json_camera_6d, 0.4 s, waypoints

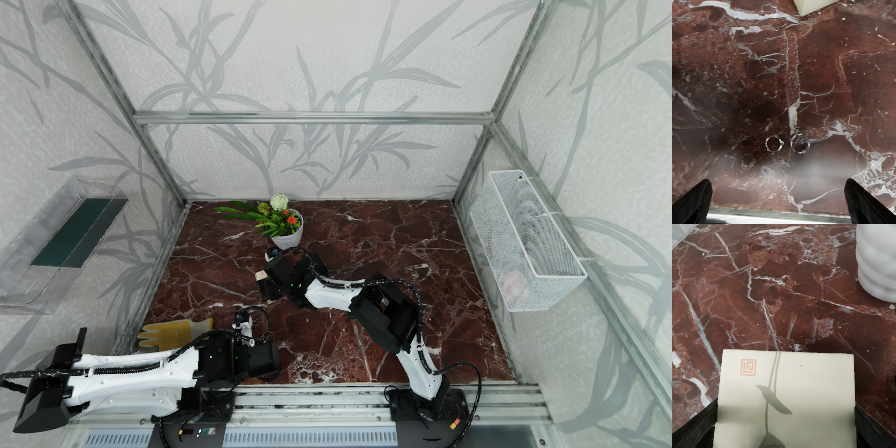R -199 182 937, -52 3 86, 82 -28 50, 87. L -226 350 783, -2 23 97, 99 -12 5, 95. Camera 905, 0 -63 -77
{"right": {"position": [-0.199, 0.182, 0.937], "rotation": [-0.258, -0.959, -0.118, 0.817, -0.281, 0.504], "gripper": 0.087}, "left": {"position": [-0.226, 0.350, 0.783], "rotation": [-0.131, -0.964, 0.230, 0.991, -0.122, 0.053], "gripper": 0.095}}

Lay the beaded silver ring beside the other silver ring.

{"right": {"position": [-0.206, 0.188, 0.945], "rotation": [-0.330, -0.942, -0.068, 0.832, -0.324, 0.451], "gripper": 0.084}, "left": {"position": [-0.226, 0.350, 0.783], "rotation": [-0.131, -0.964, 0.230, 0.991, -0.122, 0.053], "gripper": 0.095}}
